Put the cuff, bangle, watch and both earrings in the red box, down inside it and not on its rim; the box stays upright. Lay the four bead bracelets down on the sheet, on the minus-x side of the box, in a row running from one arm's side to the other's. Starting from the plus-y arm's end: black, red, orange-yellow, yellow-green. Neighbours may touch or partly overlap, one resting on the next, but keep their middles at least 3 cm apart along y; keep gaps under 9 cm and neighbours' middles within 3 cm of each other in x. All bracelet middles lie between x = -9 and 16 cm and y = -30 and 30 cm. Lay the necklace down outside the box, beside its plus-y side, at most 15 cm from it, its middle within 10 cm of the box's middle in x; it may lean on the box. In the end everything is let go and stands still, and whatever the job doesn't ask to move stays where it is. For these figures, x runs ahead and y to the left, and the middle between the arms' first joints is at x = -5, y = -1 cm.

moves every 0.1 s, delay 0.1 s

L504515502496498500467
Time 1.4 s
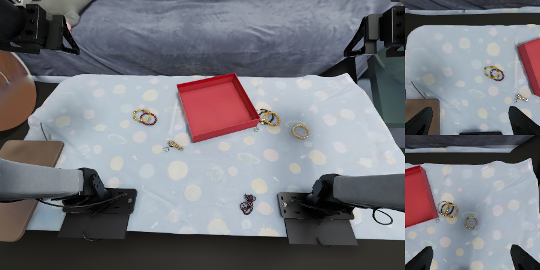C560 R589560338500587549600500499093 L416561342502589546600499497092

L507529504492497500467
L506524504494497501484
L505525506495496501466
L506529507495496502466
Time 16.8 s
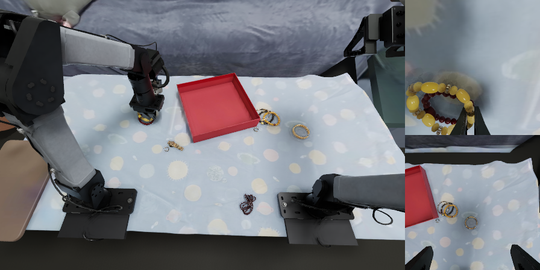C560 R589560338500587549600500499093 L451633347496600495599503485010

L503463506505500497491
L504467508506500497491
L505471512508500496491
L506476513508500496491
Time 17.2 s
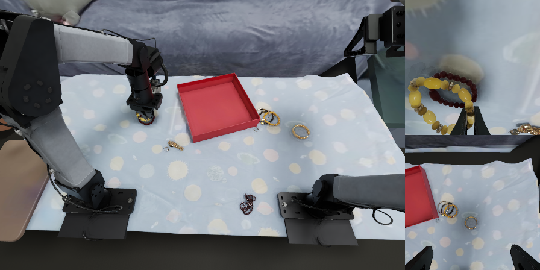C560 R589560338500587549600500499093 L451629345495599491599504484010

L505478511507500497491
L505478511507500497491
L505479511507500497491
L504482510506500497491
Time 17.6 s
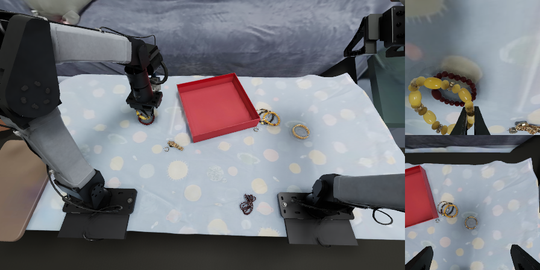C560 R589560338500587549600500499093 L451627346496600494599503484010

L503489505503500498491
L501496501
hold
hold
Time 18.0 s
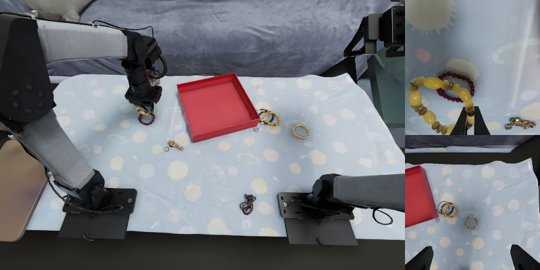C560 R589560338500587549600500499093 L452624348497600498599502484010

hold
L503493498
L506485496
L519482490
L529482486
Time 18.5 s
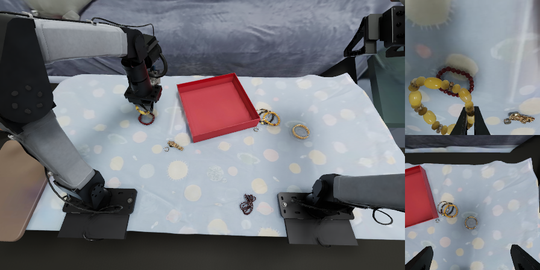C560 R589560338500587549600500499093 L453621346497600496599502483010

L531486484
L531491482501496499491
L532495480501495500491
L535497477500495500491
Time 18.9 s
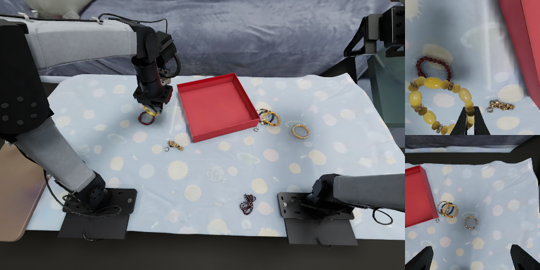C560 R589560338500587549600500499093 L463617341497600498598502480010

L524498484500494500491
L524499485500494500491
L527500483500494500491
L535501479500495500491
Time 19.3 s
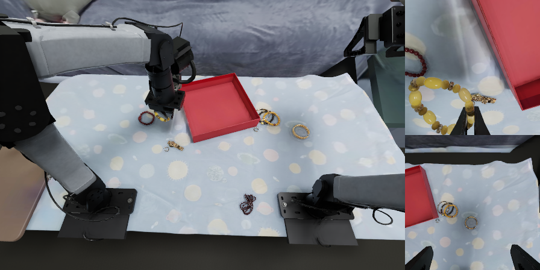C560 R589560338500587549600500499093 L473616334498600498598501480010

L524502485500495501491
L523504485499494501491
L526507482498494502491
L534509477498496503491
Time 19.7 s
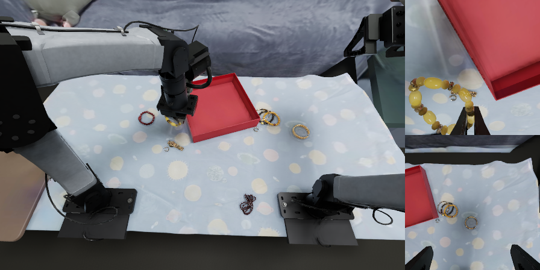C560 R589560338500587549600500499093 L483614328500600500598500481010

L524511483498496503491
L522512484497495503491
L526511483498494503491
L533511478498495503491
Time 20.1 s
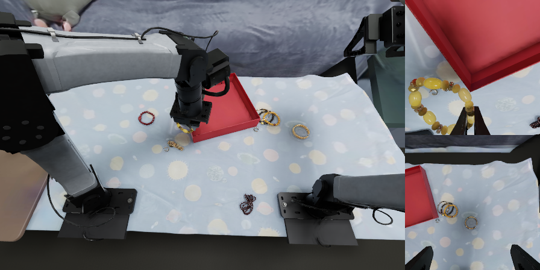C560 R589560338500587549600500499093 L493613322501600500598499480010

L523512483498496504491
L522512484498495504491
L526512483498495504491
L534513478498496504491
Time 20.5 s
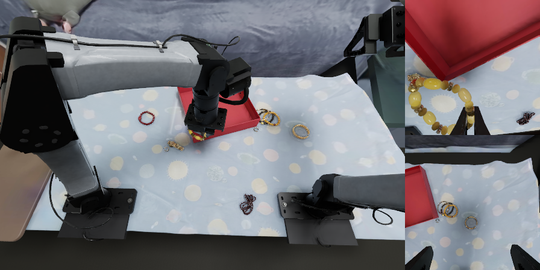C560 R589560338500587549600500499093 L502613316501600500598499481010

L523514483498496504491
L522514484499495504491
L525513483499495504491
L534513479499496504491
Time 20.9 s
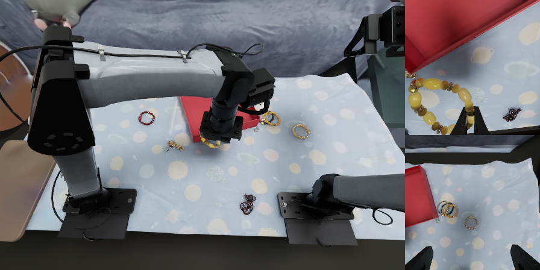C560 R589560338500587549600500499093 L512613310500600499598499481010

L523515484499496504491
L522519485499495504491
L525520484499495504491
L532523479499496504491
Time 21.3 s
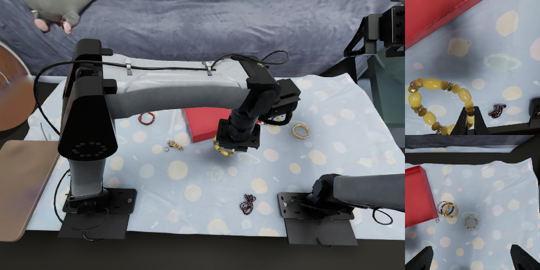C560 R589560338500587549600500499093 L522613304501600499598499481010

L522522482499497505491
L518529485499496505491
L516533489500496504491
L517536488500496504491
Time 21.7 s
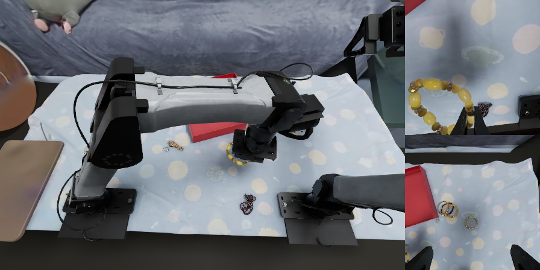C560 R589560338500587549600500499093 L530616298500600499598500482010

L511531491500497505491
L507530495500497504491
L505529499500497503491
L503531500500497503491
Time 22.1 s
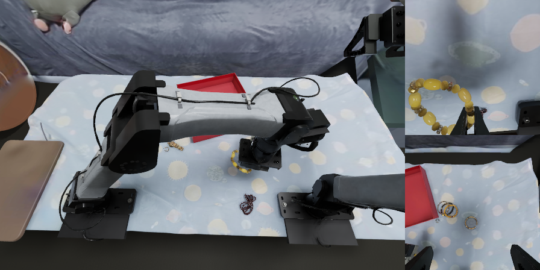C560 R589560338500587549600500499093 L534621295499600499598500482009

L500533498500498505491
L496531497499498506491
L494532497499498506491
L493532498499498506491
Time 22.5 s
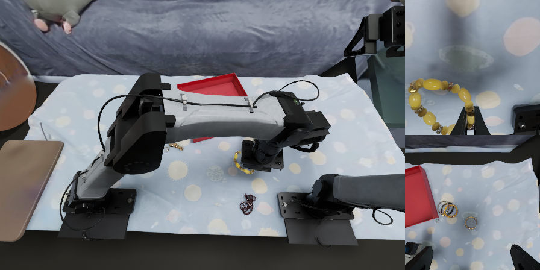C560 R589560338500587549600500499093 L537624295502600499599498483009

L491534497499498507491
L491535497499498507491
L491535497499498507491
L490533497499499507491
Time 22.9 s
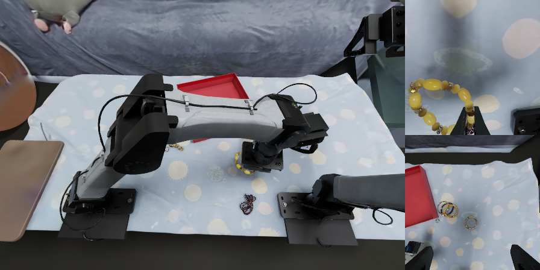C560 R589560338500587549600500499093 L537626295503600499599497483009

L490530497499499507491
L490527497499499507491
L490526497499499507491
L490526497499499507491
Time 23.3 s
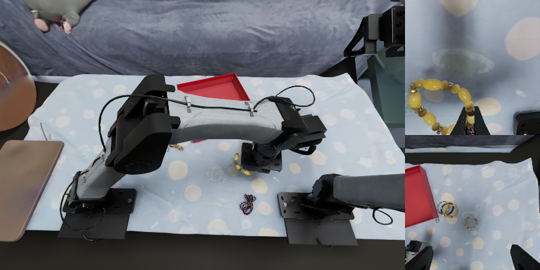C560 R589560338500587549600500499093 L537627295502600499599498483009

L490526497499499507491
L492522498499499506491
L495513499500499504491
L499504500
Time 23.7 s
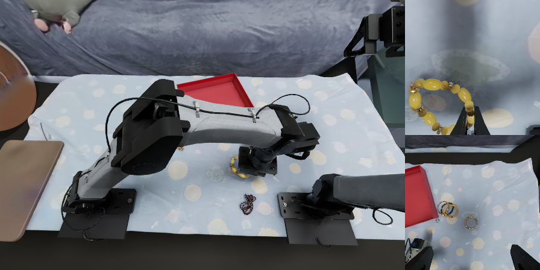C560 R589560338500587549600500499093 L535633294496600498599503483009

hold
hold
hold
hold
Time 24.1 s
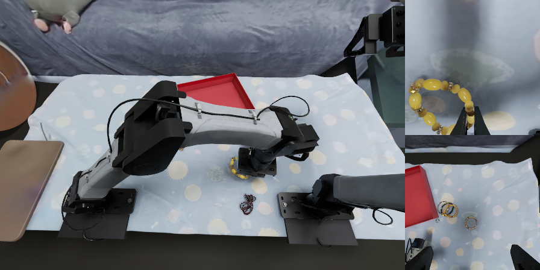C560 R589560338500587549600500499093 L534634294496600498599504484009

L500500501501500500516
L500500501501500500516
L500500501500500500512
hold
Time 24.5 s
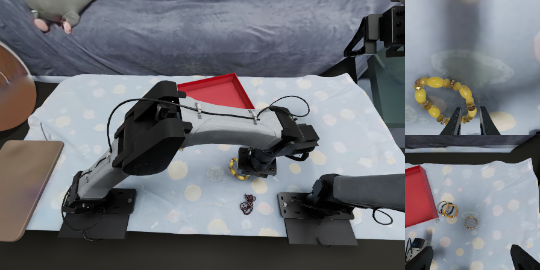C560 R589560338500587549600500499093 L534634294496600498599504484024

hold
hold
L504492501
L507485502
L507472496500505498500
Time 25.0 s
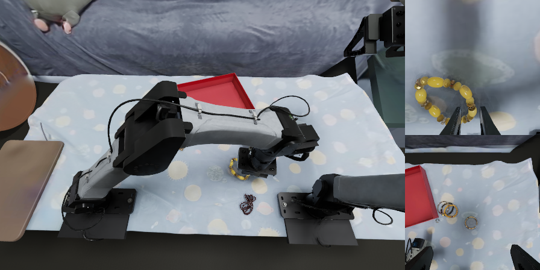C560 R589560338500587549600500499093 L534633294495600498599505484024

L506463489500510497500
L501468475500512497500
L501472464501513495500
L497474460500512495500
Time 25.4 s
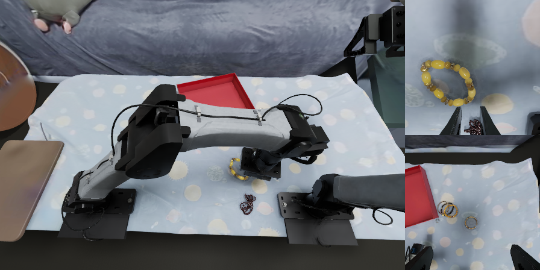C560 R589560338500587549600500499093 L534629290492600498597508477024

L494476462500511495500
L496479469500509494500
L496483474500507495500
L496485479500506496500
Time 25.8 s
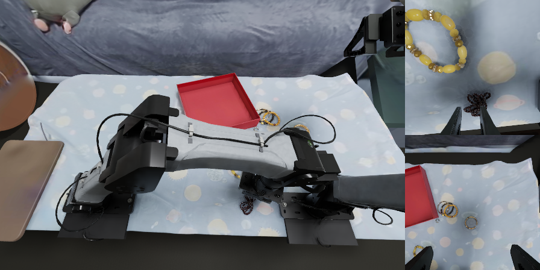C560 R589560338500587549600500499093 L532627277492600499594507466024

L498484486500504495500
L499487492500504495529
L500489496500503495529
L500490497500503495513
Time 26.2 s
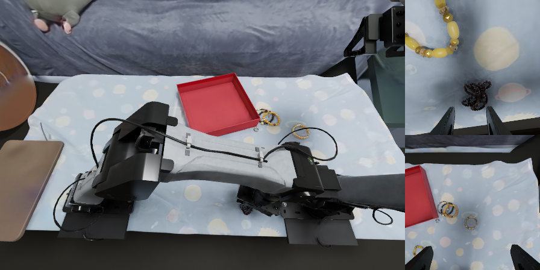C560 R589560338500587549600500499093 L531629272492600499592507462046

L500491497500504495500
L500490496500504495500
L500489497500504495500
L501488497500504495500
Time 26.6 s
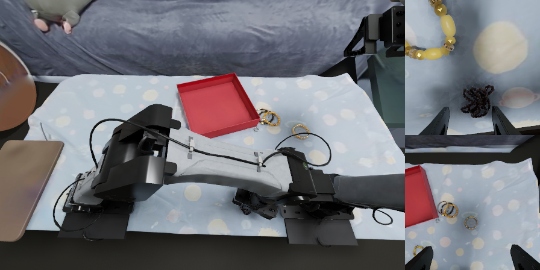C560 R589560338500587549600500499093 L530632271492600499592507461052

L501485498500504495500
L502483498500503495500
L503482499500503495500
L503481499500502495500
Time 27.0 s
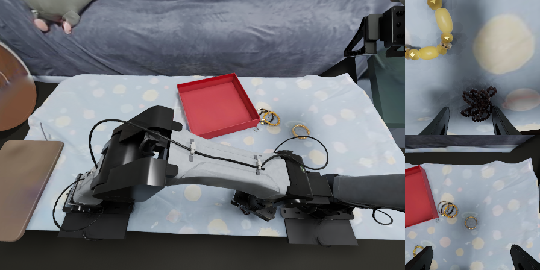C560 R589560338500587549600500499093 L529633271491600500591508459052

L503481499500502495500
L503481500500502495500
L503484500500502496500
L501491500
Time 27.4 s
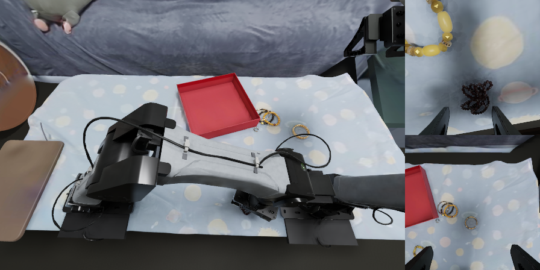C560 R589560338500587549600500499093 L530630271495600500591505458052

hold
hold
hold
L501506500500504500500
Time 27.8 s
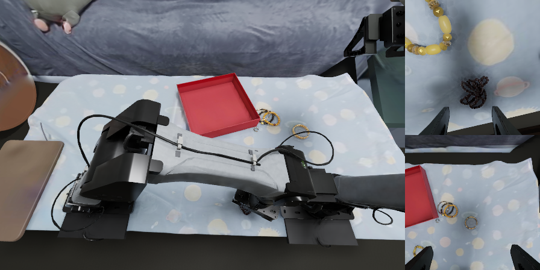C560 R589560338500587549600500499093 L530629271496600500590503457052

L503510501500507500500
L504513502500508500500
L502512502500507501500
L500515502500504502500
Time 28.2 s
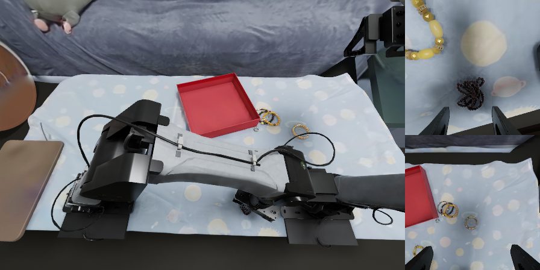C560 R589560338500587549600500499093 L532629271498600500588501452052

L499518501500502503500
L498521501500500503500
L498522501500500503500
L497522501500500504500
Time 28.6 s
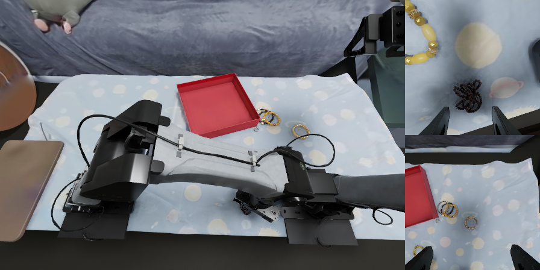C560 R589560338500587549600500499093 L532630271500600500586500450052

L497520501500500504500
L497519501500500504500
L497519501500500504500
L497518501500499504500
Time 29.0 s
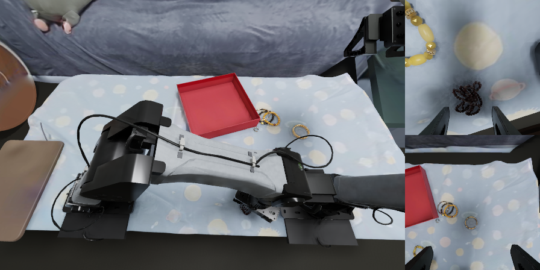C560 R589560338500587549600500499093 L532631271500600500586500449052

L497518501500499505500
L497518501500499505500
L498515501500499504500
L499507501
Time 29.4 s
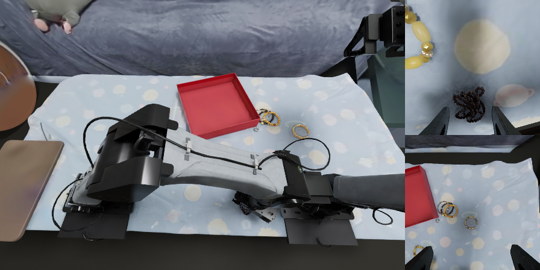C560 R589560338500587549600500499093 L531634271497600500586503449052

hold
hold
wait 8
L501501501500500500460
L501501501499500500460
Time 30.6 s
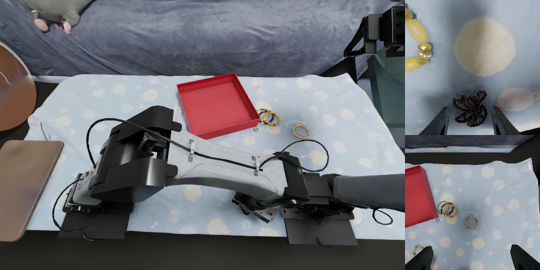C560 R589560338500587549600500499093 L531635271496600500586503449042

L500501501500500500469
L500501500500500500470
L500501499500500500470
L500501500500500500470
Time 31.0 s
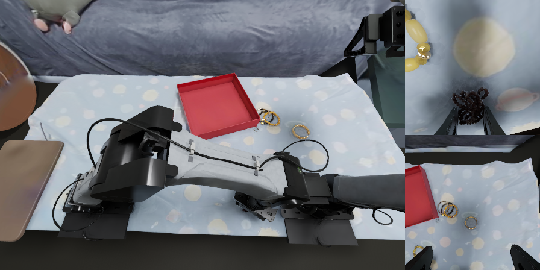C560 R589560338500587549600500499093 L531635271496600500586503449031

L504499500
L507496500
L507487500
L505479500
L501471500
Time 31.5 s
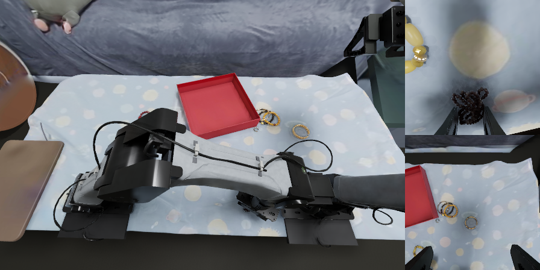C560 R589560338500587549600500499093 L532634271494600500586505449031

L500465500500500496490
L501469500500500496490
L505471500500500494490
L508471500500500492490
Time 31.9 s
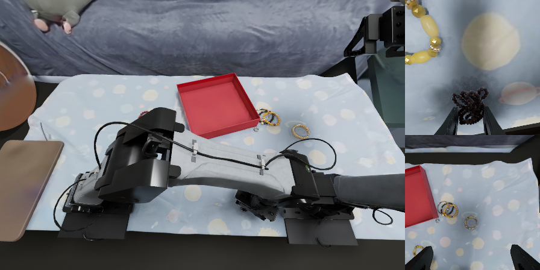C560 R589560338500587549600500499093 L530632271490600500586508449031

L507473500500500493490
L507473499500500493490
L507473499500500493490
L507475500500500493490
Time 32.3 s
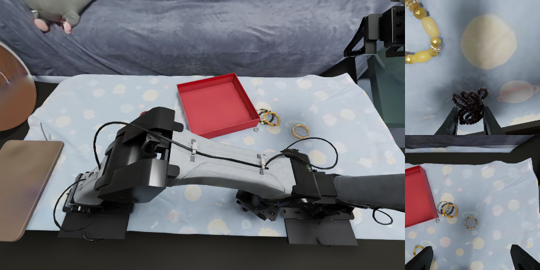C560 R589560338500587549600500499093 L530631271491600500586507449031

L505481500500500495490
L502490500
hold
L499503500
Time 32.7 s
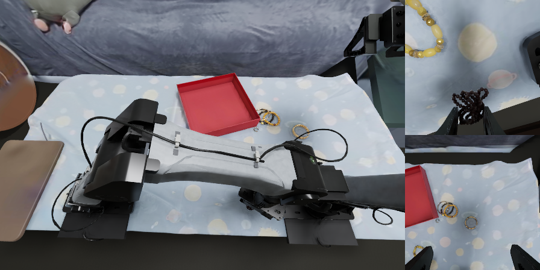C560 R589560338500587549600500499093 L532625271497600500586502449031

L499503500
L499503500
L499503500
L499503500
L499503500
L499503500
L499503500
L499503500
L498495502
L497486503
L490476513
L484469523
